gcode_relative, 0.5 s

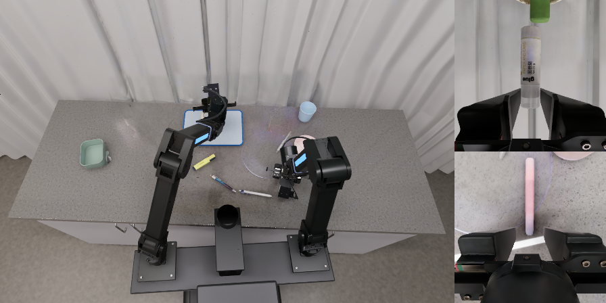R 314 -249 57, 32 -10 -94, -30 -95 0, 39. L 607 44 233, 94 6 -35, -7 100 0, 24. Camera -148 28 1116, 49 -3 -87, -6 -100 0

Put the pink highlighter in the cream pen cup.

T1 G91 G1 X-0.4 Y0.0 Z-41.6 A0.0 B0.1 C0.0 S39.6
T2 G91 G1 X-1.0 Y-0.3 Z-50.9 A0.6 B1.0 C0.0 S0.0
